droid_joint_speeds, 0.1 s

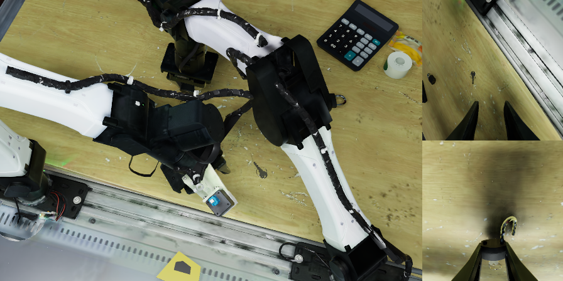R joints 51 139 121 -68 -1 51, 297 80 29, 2 6 -100, 3 -100 -6, 32. L joints -76 83 48 -23 0 57, 92 -34 82, 13 -51 -85, -71 55 -43, 36. Camera -207 -111 854, 42 12 -90, 27 -96 0

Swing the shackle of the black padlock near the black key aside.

[0.00, 0.00, -0.01, 0.00, 0.01, 0.01, 1.00, 0.01, -0.02, -0.02, 0.00, 0.02, 0.00, 0.60]
